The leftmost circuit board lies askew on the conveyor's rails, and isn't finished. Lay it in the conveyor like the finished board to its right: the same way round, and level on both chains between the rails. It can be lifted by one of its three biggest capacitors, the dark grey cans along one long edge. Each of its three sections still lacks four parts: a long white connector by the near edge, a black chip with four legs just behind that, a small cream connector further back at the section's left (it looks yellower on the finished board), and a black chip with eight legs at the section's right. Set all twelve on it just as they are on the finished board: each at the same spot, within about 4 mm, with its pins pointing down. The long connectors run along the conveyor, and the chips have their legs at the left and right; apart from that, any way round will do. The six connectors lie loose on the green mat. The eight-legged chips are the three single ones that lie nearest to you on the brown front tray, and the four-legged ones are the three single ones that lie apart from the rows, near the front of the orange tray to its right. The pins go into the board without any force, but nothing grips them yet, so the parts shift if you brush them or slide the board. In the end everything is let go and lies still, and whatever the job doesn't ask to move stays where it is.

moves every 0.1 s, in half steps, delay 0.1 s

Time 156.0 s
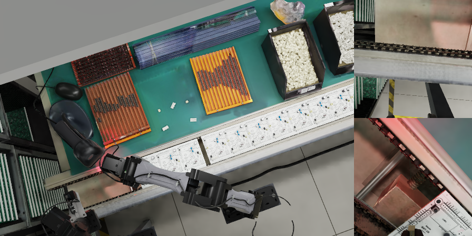C581 R454832255494600503541500591006 L418814215493599515591500542030

R528448490513502522500
R524488491514502526500
R508524499516502527500
R492536503518502529500
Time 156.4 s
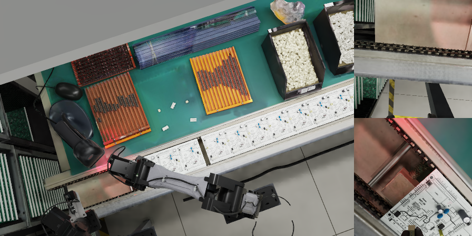C581 R459825254485599506541501591006 L418814215493599515591500542030

R479520505516502527500
R473508506515502522500
R471498508513502520500
R479500507510502514500
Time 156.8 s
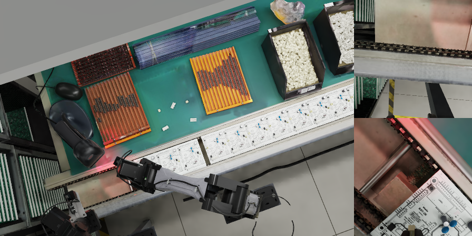C581 R459831254477597509541501591006 L418814215493599515591500542030

R492508503509502509500
R494510501507502505500
R498510502506502503500
R498512500506502503500
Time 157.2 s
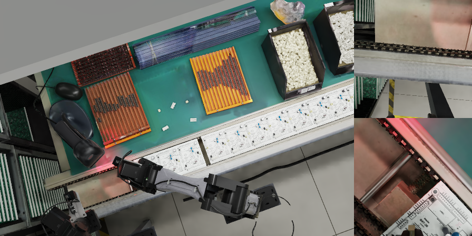C581 R457832254473596511541501591006 L418814215493599515591500542030

R500518500506502501500
R504522499
R504520499
R504518499
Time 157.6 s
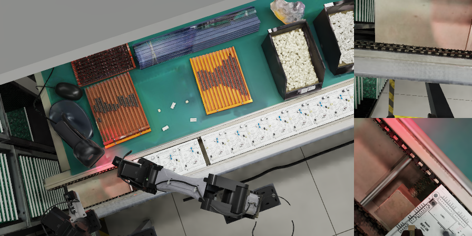C581 R457833255472595511541501591006 L418814215493599515591500542030

R506516499
R506518499
R507518497
R507516497
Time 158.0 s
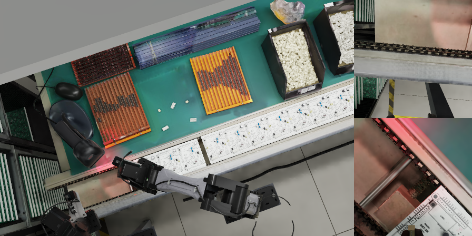C581 R457833255471595512541501591006 L418814215493599515591500542030

R504512499
R504510501
R502506502
hold
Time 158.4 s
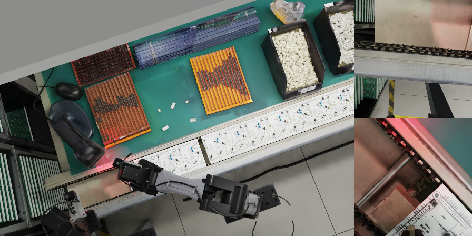C581 R457835254473595514541499591006 L418814215493599515591500542030

hold
hold
hold
R500504500
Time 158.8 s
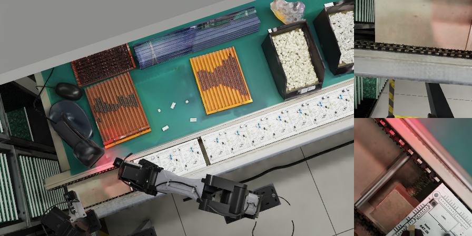C581 R457835254473595514542499591006 L418814215493599515591500542030

R500510500
R498516500
R500520500
R500514500
R500506500
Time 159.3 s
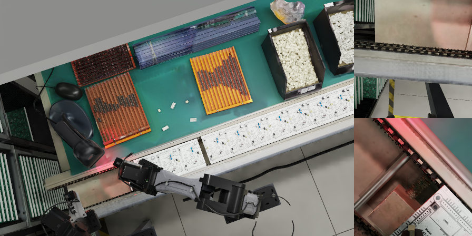C581 R457837254473595514542499591006 L418814215493599515591500542030

hold
hold
hold
hold
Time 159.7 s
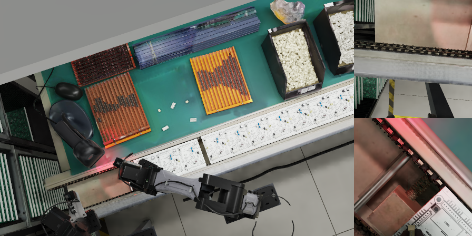C581 R457838254473595514542499591006 L418814215493599515591500542030

hold
R500500498500500500514
R500500500500500500512
R500500500500500500507
hold
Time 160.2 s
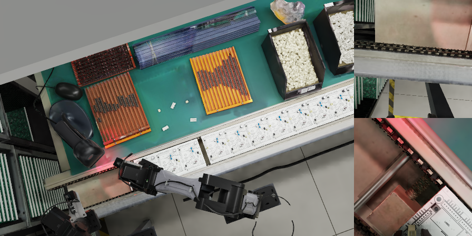C581 R457838254473595514542499591017 L418814215493599515591500542030

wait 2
R498450500
R496400499
R507378519494514501500
R517364539491526507500
R535396550485540506523
